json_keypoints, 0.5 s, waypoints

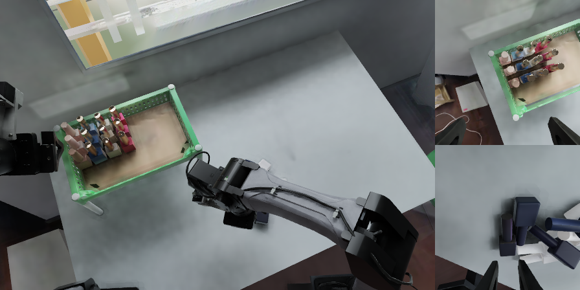R 196 -54 79, 4 -19 -98, 96 -25 9, 24. L 276 350 321, 48 -2 -87, 0 -100 2, 92. Camera 31 23 878, 39 -2 -92, -5 -100 0
{"right": {"points": [190.9, -31.8, 197.2, 174.4, -48.6, 77.5, 217.0, -59.7, 81.4]}, "left": {"points": [217.5, 352.1, 425.7, 275.6, 293.8, 321.9, 275.7, 405.8, 319.5]}}

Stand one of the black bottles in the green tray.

{"right": {"points": [190.9, -35.6, 153.5, 174.3, -52.7, 33.9, 216.6, -64.0, 37.7]}}
